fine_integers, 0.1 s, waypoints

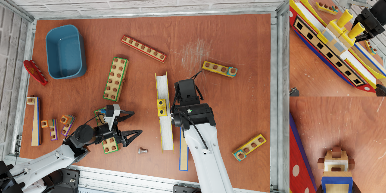R 311 -230 62, 0 1 -100, 2 -100 -1, 31. L 269 -43 83, 37 -88 -30, -63 -48 62, 93. Camera 318 -181 696, 9 17 -98, 7 -98 -17
31127,-23021,6204,-31309,-250,-63,3125,26947,-4275,8315,19166,-4599,8545,9338

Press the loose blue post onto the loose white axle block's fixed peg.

30982,-22896,5580,-31371,-399,53,0,26964,-4253,8365,19212,-4540,8543,9359
